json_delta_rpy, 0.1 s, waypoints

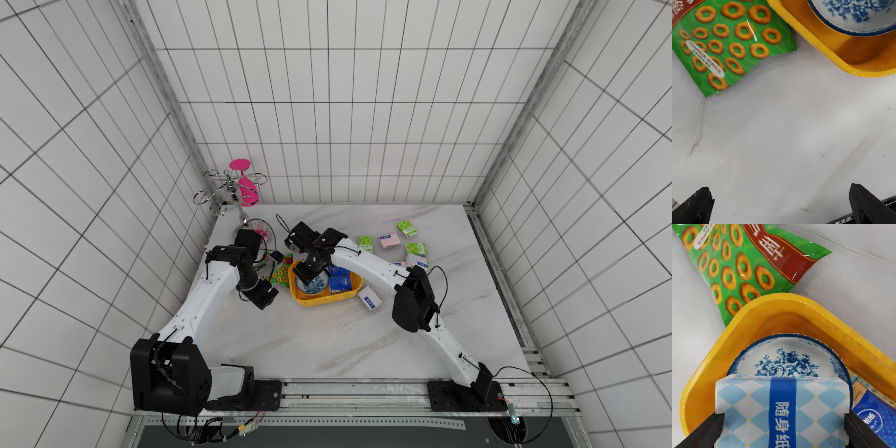R 338 143 105, 23 28 -93, 76 -65 -1, 69. L 246 285 142, 16 0 -99, -60 -79 -10, 93. Camera -120 48 890, 65 1 -76, 0 -100 -1

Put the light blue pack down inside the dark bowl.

{"right": {"position": {"x": -2.9, "y": 2.4, "z": -45.2}, "rotation": {"roll": -0.9, "pitch": 0.6, "yaw": -0.1}, "grip": 0.70}, "left": {"position": {"x": -0.1, "y": 0.1, "z": 0.1}, "rotation": {"roll": -0.1, "pitch": 0.2, "yaw": 0.3}}}
